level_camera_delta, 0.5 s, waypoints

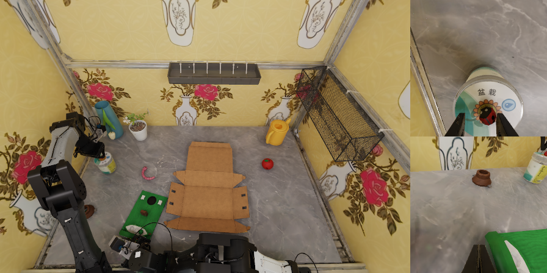R -292 800 186, -82 30 48, 45 -17 87, 0. L -477 735 528, 3 97 23, 98 2 -20, 30. Camera 845, 1 75 66, 100 -1 0

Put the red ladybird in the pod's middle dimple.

L504508497498501499479
